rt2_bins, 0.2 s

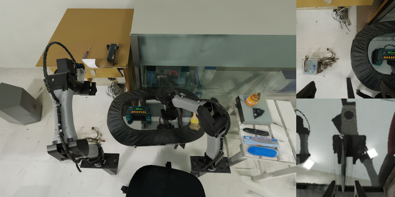R 256 -83 31, -3 1 -100, 17 -99 -1, 27. L 274 353 312, 47 0 -88, 1 -100 1, 93. Camera -191 14 977, 54 3 -84, 4 -100 -2

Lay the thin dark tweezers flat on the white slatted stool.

0 127 127 125 128 129 128 204 128 128 128 128 128 128 0
